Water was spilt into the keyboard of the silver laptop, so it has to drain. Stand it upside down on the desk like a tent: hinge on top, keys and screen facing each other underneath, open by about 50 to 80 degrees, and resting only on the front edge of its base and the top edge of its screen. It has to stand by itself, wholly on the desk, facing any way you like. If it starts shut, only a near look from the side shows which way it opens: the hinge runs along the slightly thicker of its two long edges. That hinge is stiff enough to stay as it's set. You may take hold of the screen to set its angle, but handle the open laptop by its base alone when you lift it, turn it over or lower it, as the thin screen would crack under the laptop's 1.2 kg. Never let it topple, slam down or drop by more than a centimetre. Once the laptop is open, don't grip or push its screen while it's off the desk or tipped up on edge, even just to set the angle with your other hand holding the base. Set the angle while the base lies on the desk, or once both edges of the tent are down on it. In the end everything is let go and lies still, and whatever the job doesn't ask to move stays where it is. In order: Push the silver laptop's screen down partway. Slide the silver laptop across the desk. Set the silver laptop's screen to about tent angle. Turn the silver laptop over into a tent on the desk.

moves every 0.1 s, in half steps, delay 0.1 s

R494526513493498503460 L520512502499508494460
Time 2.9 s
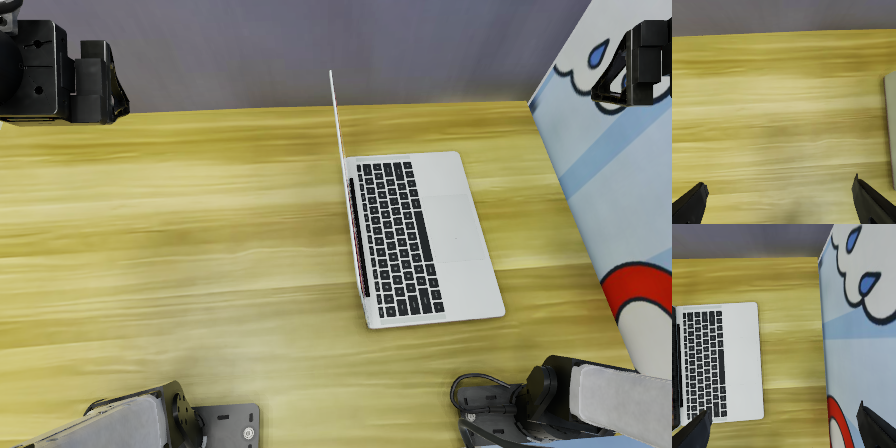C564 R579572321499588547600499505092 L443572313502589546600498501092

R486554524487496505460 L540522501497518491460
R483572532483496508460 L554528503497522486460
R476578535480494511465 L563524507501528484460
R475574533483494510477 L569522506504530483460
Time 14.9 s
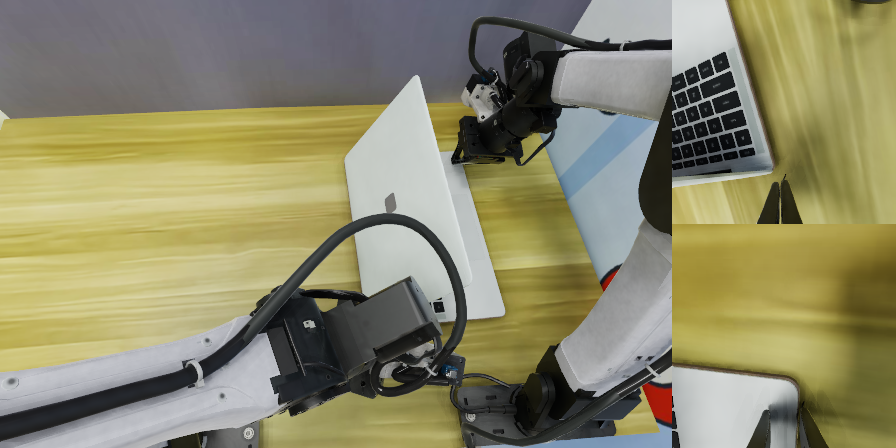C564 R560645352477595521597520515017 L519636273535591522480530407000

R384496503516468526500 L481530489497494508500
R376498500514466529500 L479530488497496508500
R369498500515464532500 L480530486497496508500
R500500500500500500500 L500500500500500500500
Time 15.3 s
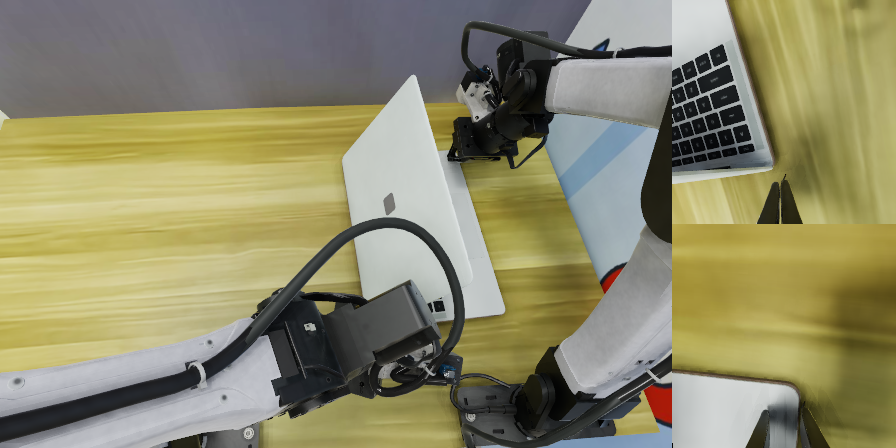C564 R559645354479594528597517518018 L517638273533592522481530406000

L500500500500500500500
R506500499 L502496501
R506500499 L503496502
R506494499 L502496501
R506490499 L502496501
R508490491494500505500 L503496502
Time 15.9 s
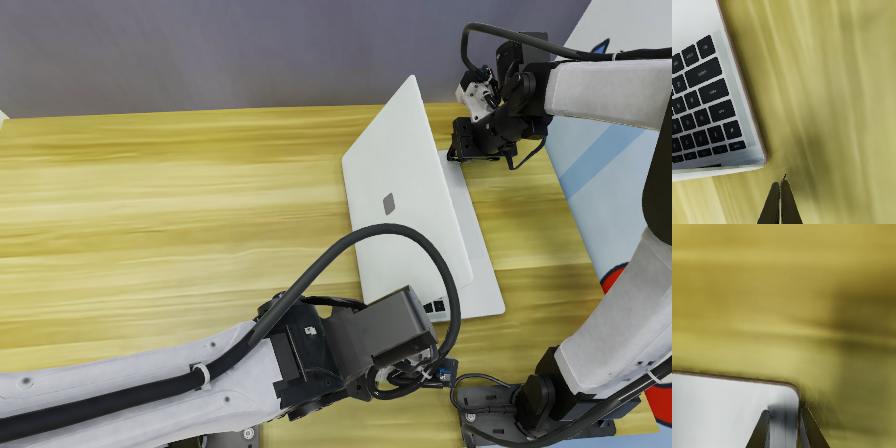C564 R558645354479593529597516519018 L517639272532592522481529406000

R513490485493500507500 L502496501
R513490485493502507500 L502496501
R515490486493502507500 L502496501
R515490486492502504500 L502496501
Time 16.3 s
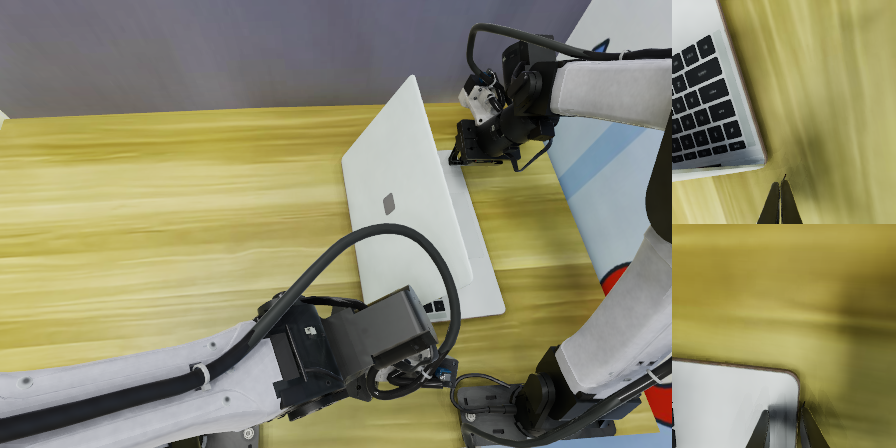C564 R559645351474594524596522517018 L517639272532592522481529406000

R517490485492502504500 L502496501
R517490485492502504500
R516488491 L502496501
R512490496 L502496501
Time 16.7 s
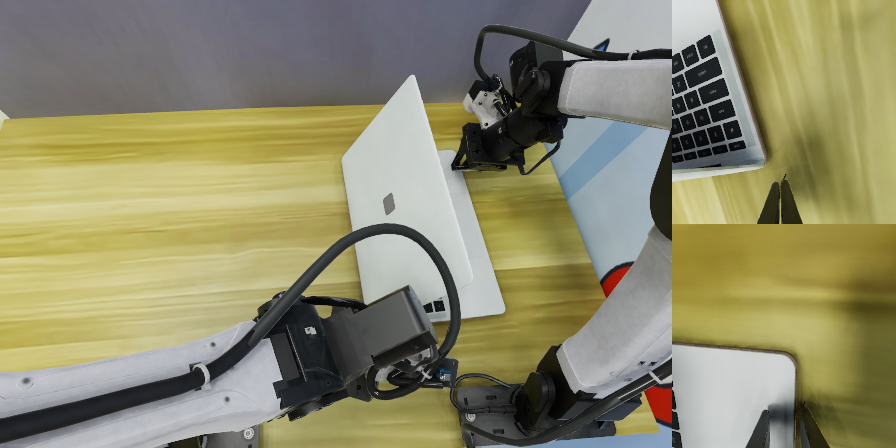C564 R560645348471594520595526514018 L517639272532592522481529406000

R511492502 L503496499
R509492504
R509492501
R510492500
R510492500
R510492500
R509492504
R509492504
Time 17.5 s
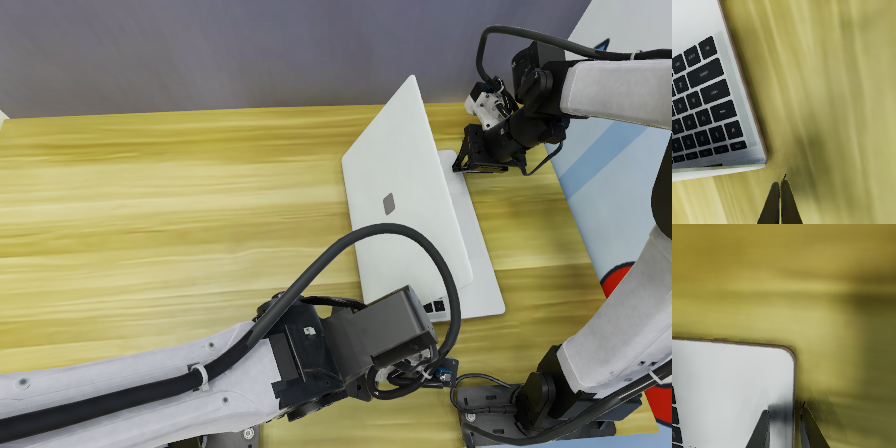C564 R560645348471594519595527515018 L517639272533592522481530406000

R508492506
R507492507
R506492509
R504492508
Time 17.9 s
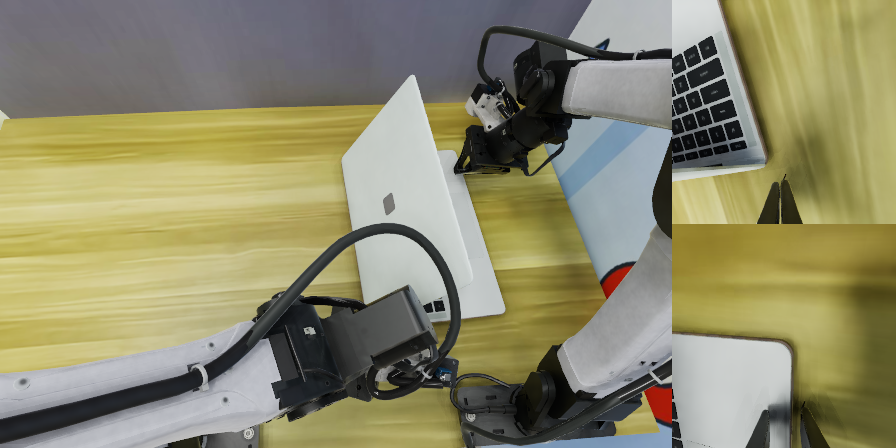C564 R561645347471594518595527515018 L517639272533592522481530406000

R502492508
R502492508
R500492507
R498492506
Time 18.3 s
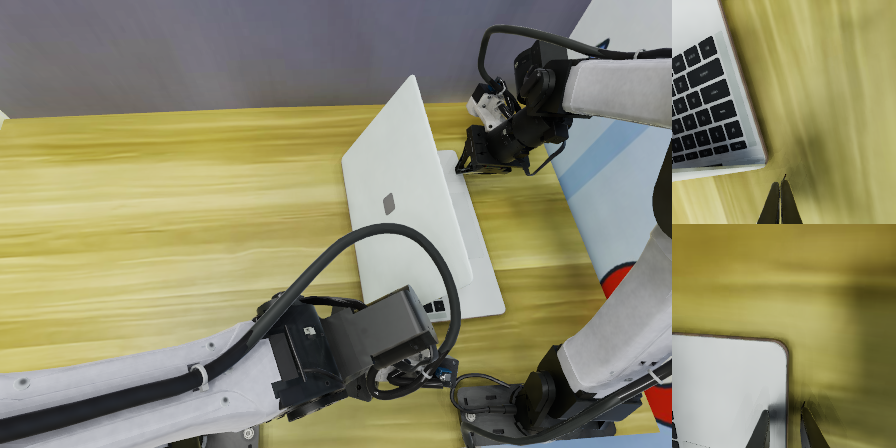C564 R561645347472594518596525514018 L517639272533592522481530406000

R497494505
R497494505
R497494505
R498496503
R497496501
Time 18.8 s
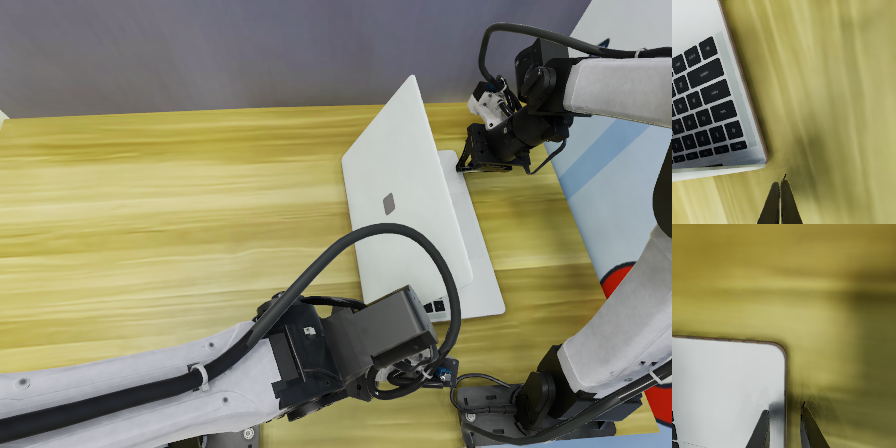C564 R561645348472594519596525514018 L517638272533592522481530406000

R497496501
R497498501
hold
hold
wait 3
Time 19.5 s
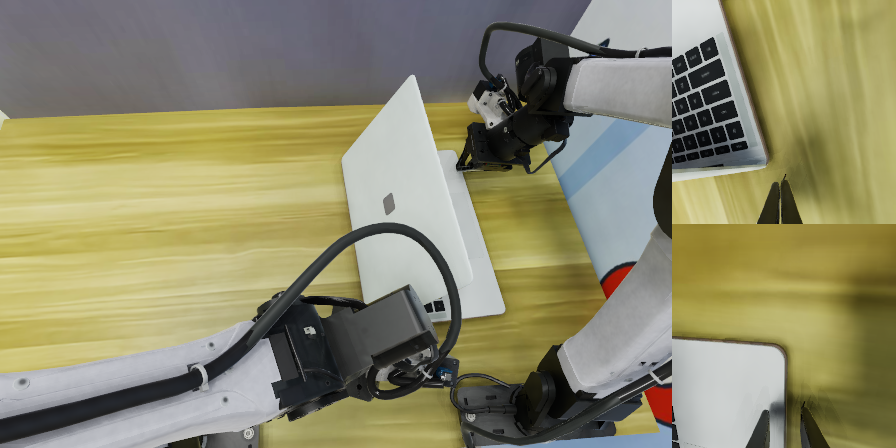C564 R561644348472594520596525515018 L517638272533592523481530406000

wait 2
R495506497499502497500
R493512495499502494500
R492514490496504492500
R490518483493502493500
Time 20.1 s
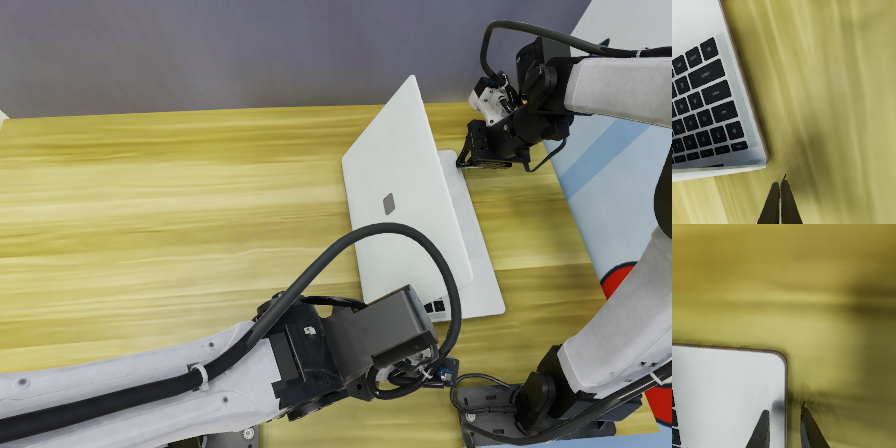C564 R561644350473594522596525514018 L517638272533592523481530406000

R486516481493500495500
R488516479494500498500
R489514480493498500500
R485512483494498501500
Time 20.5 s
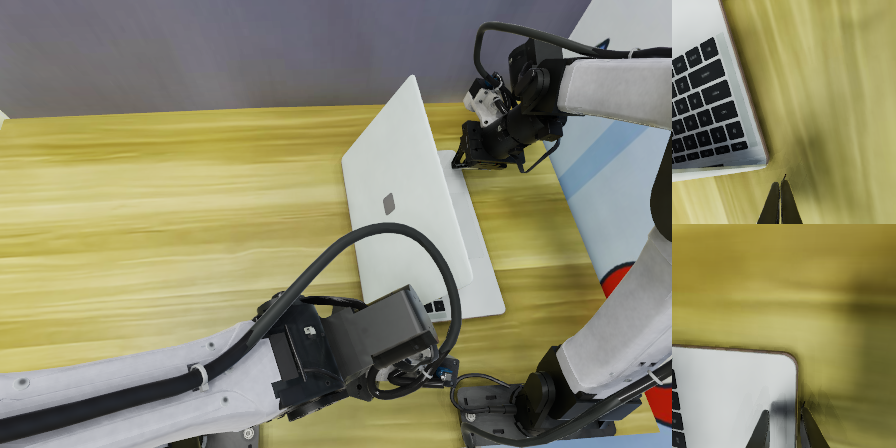C564 R559644349473594521596525514018 L517638272533592523481530406000

R482510483495496504500
R478508483494496505500
R474506485495494507500
R471506485496494509500
R466504486496492509500
R460502487497492512500
R457500488498492513500
R454498490499490516500
R448496491500488517500
R444494493501488520500
R440494495501486520500
R437494496501484520500
R433494498501484520500
R430494500499482519500
R432496500499482516500
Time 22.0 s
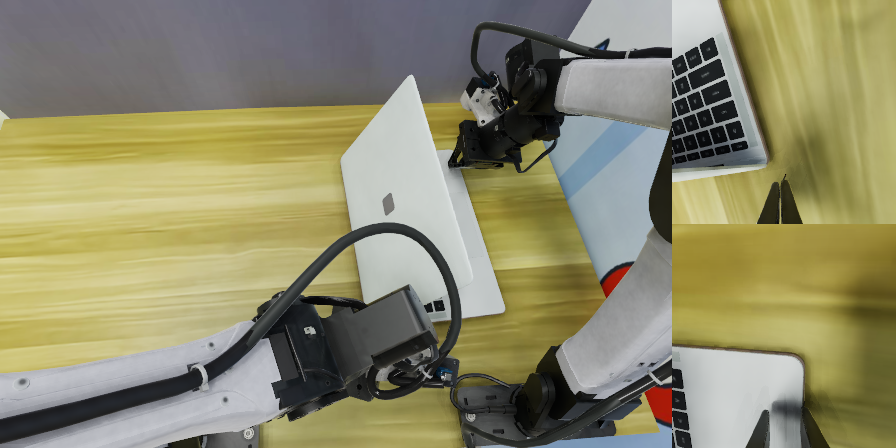C564 R554643349467592521594529518018 L517638272533592523481530406000

R456502504499486509500
R472510502497488505500
R474514502496488502500
R472518502497488501500
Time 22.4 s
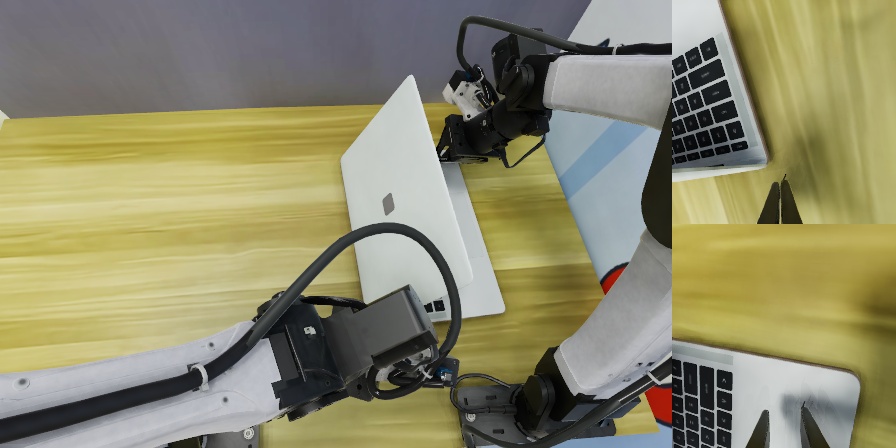C564 R549641351463590522592532523018 L517638272533592523481530406000

R470524498497488501500
R470526498499486502500
R468526500502486501500
R468530497502486501500
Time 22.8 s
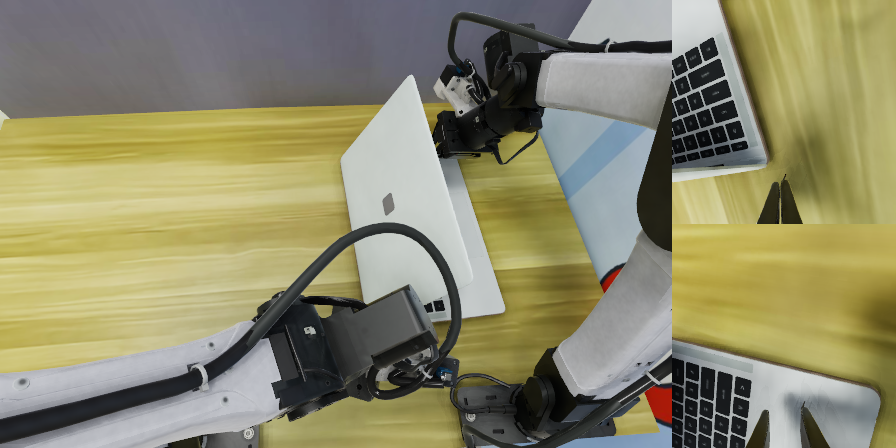C564 R545639353461589524590532529018 L517638272533592523481530406000

R466532493501486503500
R465536488499486502500
R464540482497484501500
R463544477496484502500
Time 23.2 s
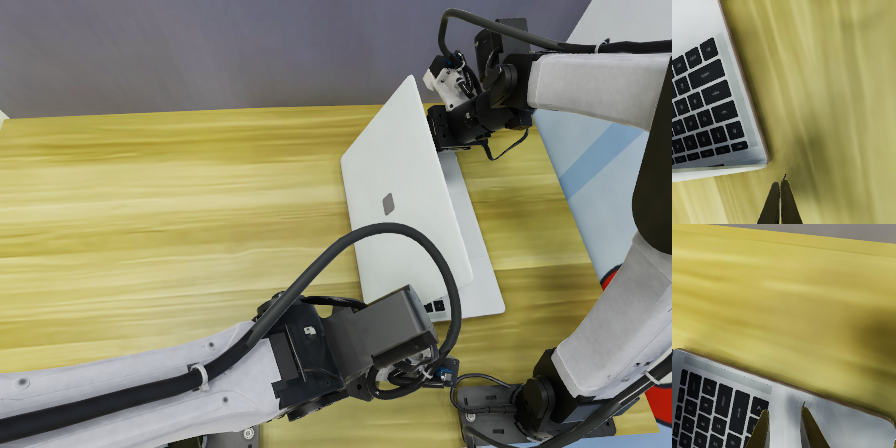C564 R539638356457586529587531537018 L517638272533592523481530406000

R463546477498484503500
R463546477496484502500
R459546474496482502500
R457546475496480502500
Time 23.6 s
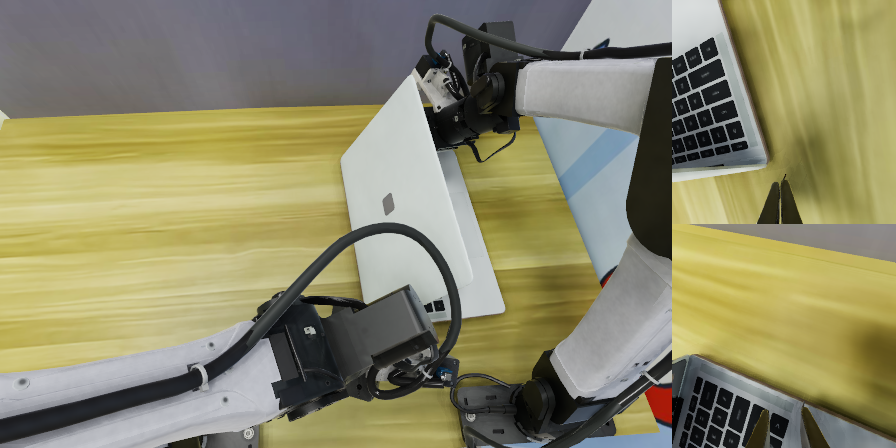C564 R535638356453583531584531544018 L517638272533592523481530406000

R458548473494480501500
R456552472493480500500
R455552474493480500500
R453552473494480501500
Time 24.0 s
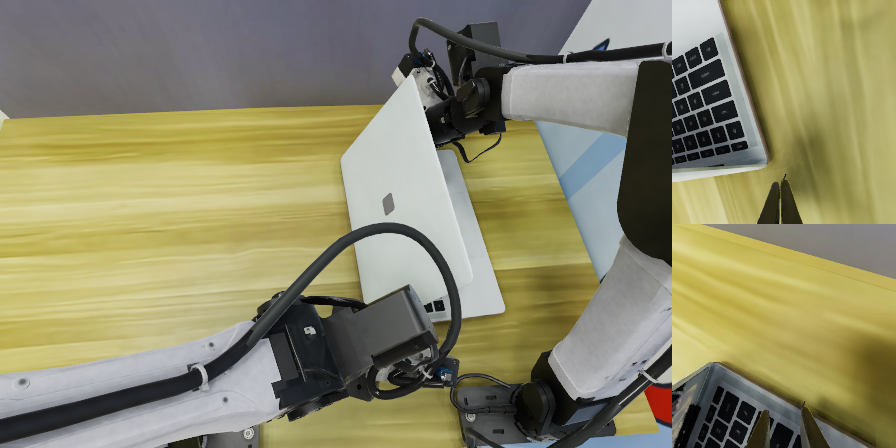C564 R528638356449580531580531552018 L517638272533592523481530406000

R454548476496478502500
R452548474495478504500
R450550470493478503500
R443550470493476503500
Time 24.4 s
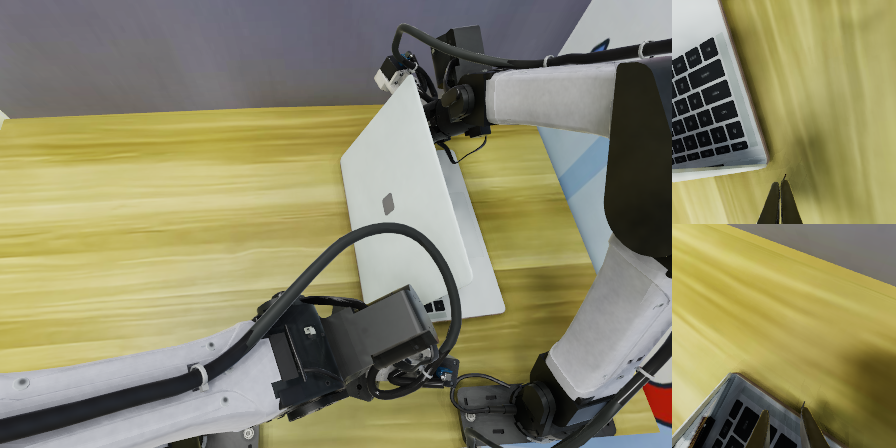C564 R522639356445578530575531559018 L517638272533592523481530406000

R431546467494472501500
R420544462493466500500
R413538464493462500500
R411532463492460502500
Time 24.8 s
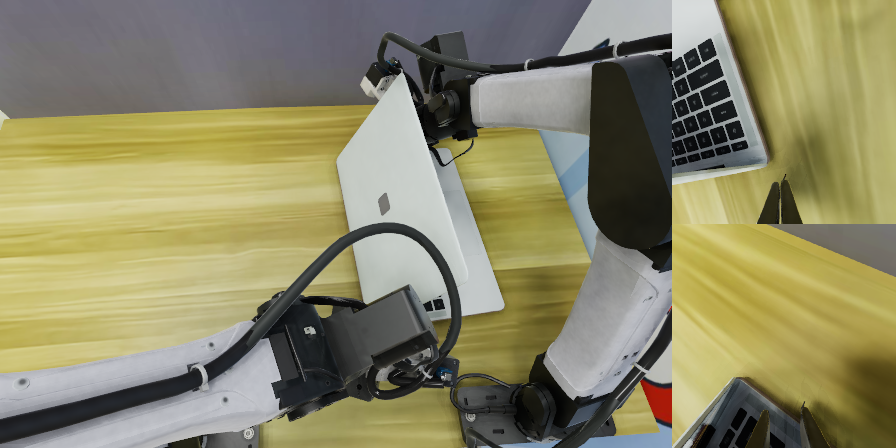C564 R516641354443578524570531565018 L517638272533592523481530406000

R413526464493462503500
R410524462495462504500
R409522459495460504500
R409520457493460503500
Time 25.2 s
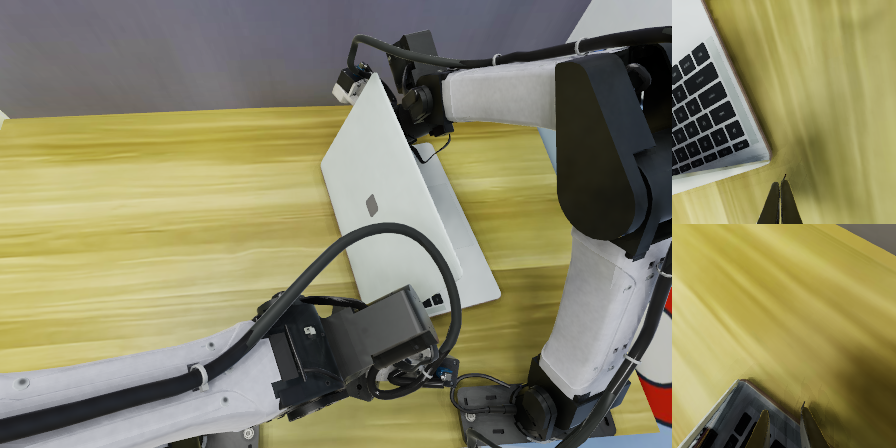C564 R507642352441579516561531573018 L517638272533592523481530406000

R411520456493460503500
R412518454493460503500
R414518453493460503500
R415518451493460503500
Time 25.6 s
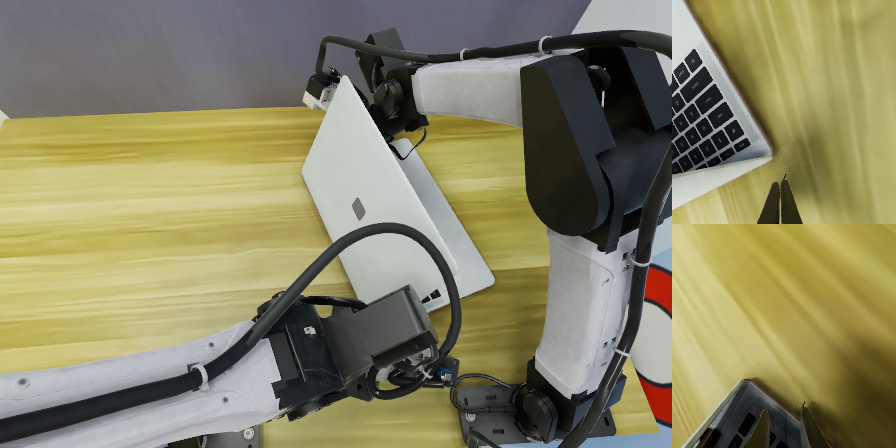C564 R497643349440580505550532581018 L517638272533592523481530406000

R414520448492460502500
R416520445493460500500
R418520443494460501500
R420520443494462501500
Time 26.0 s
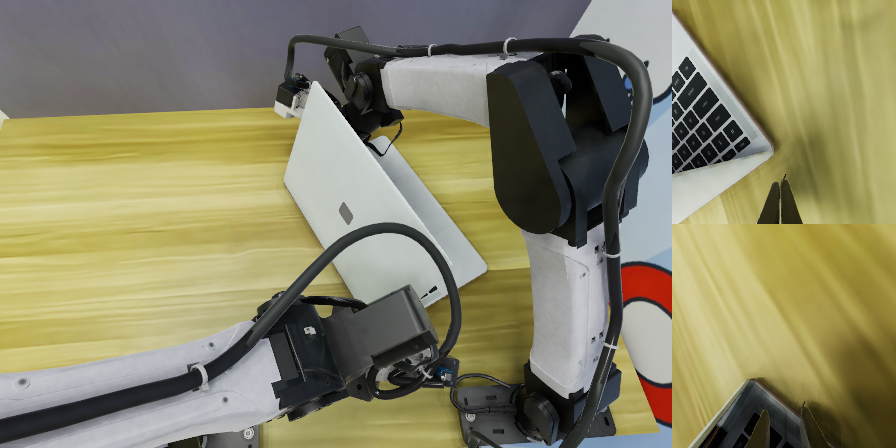C564 R489643344442581494538533587018 L517638272533592523481530406000

R424520441493462503500
R430520440493464503500
R434520440493466503500
R439520441493468503500
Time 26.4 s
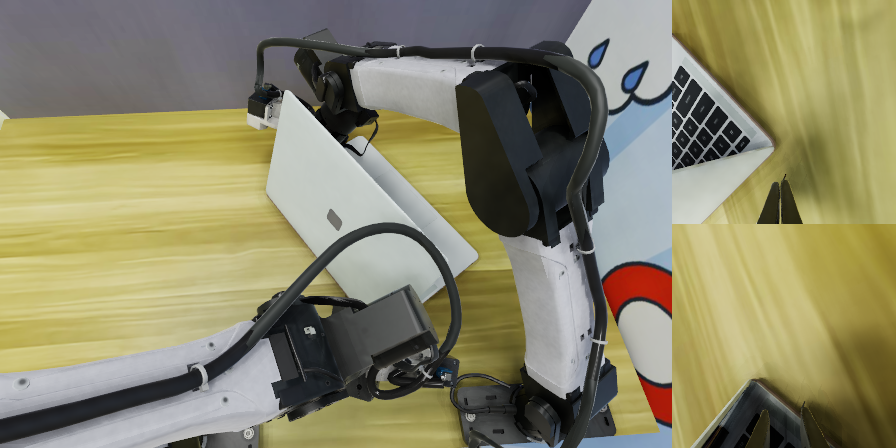C564 R481642339445582486526533591018 L517638272533592523481530406000

R440522442493470503500
R445522445492472502500
R451522447492474502500
R469526478500484500500
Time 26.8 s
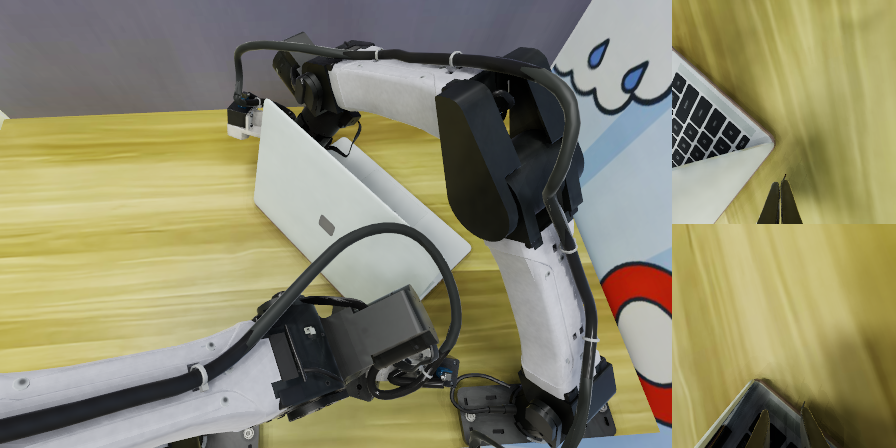C564 R477642335447582481518533593018 L517638272533592523481530406000

R485528504508492496500
R491524530513498495500
R497520554518502495500
R501506544513502495500
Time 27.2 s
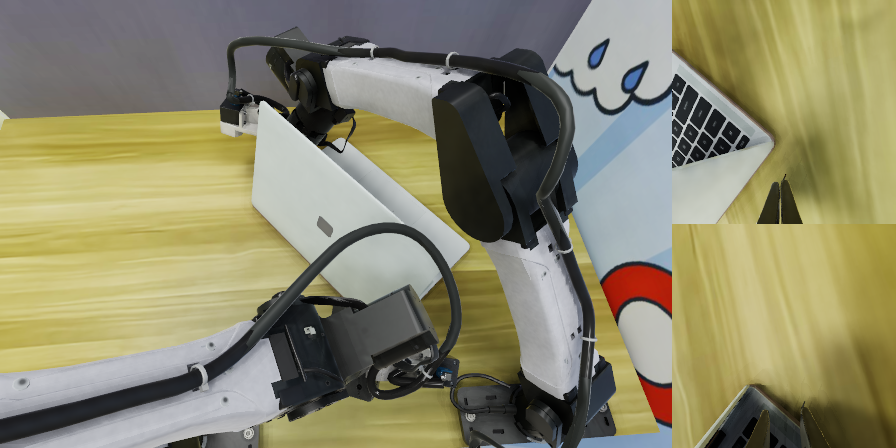C564 R474639339445583486516526595018 L517638272533592523481530406000

R508500527506500492500
R510478510498500492500
R506456502497500493500
R502470501
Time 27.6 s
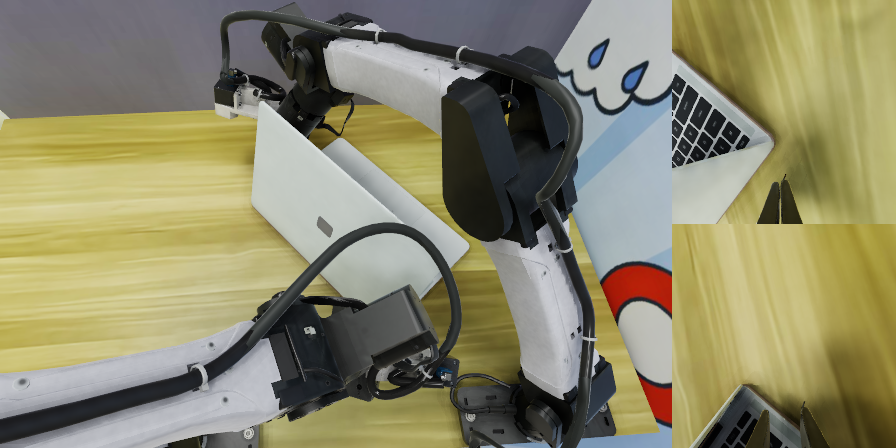C564 R475632341448584488518525595018 L517638272533592523481530406000

R495486504
R496500502
hold
R497504501
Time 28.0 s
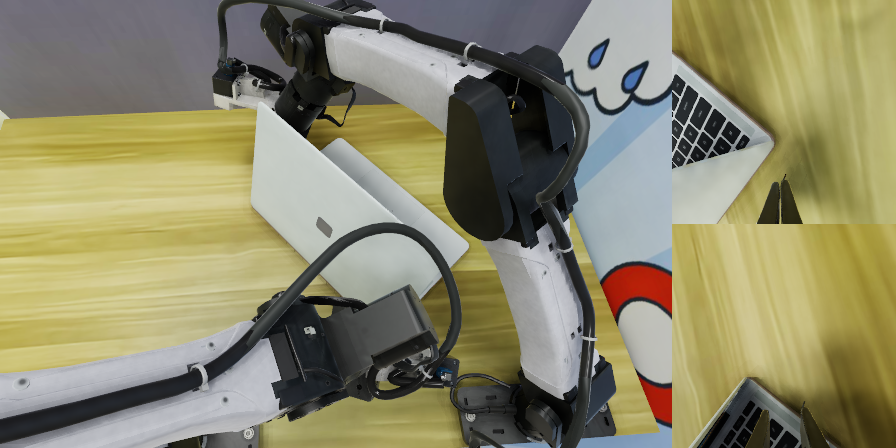C564 R475631342448585489518524595018 L517638272533592523481530406000

R497504501
R497504501
R497506501
R498510499
R499512497
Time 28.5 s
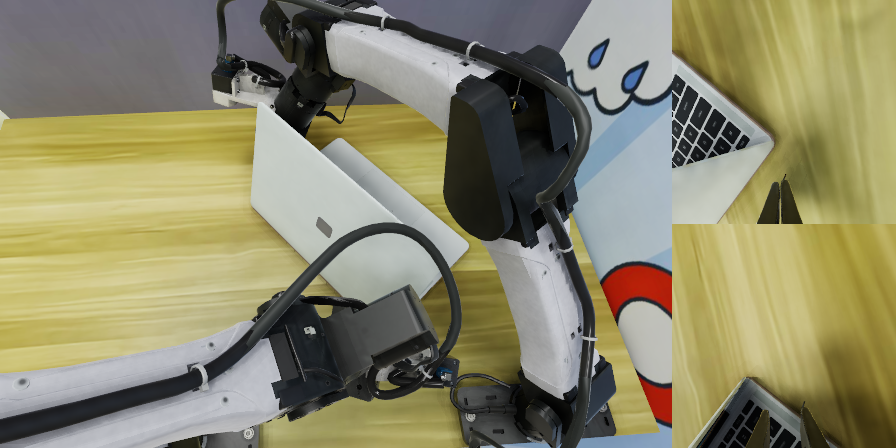C564 R475629343448585490518523596018 L517638272533592523481530406000

R499514497
R499514497
R499514497
R501512498
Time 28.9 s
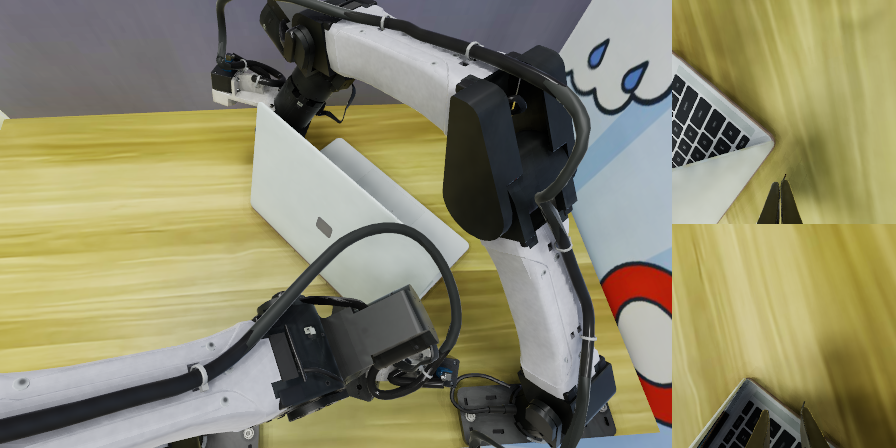C564 R475630342447584489518524596018 L517638272533592523481530406000

R503508499
R503504499
hold
hold
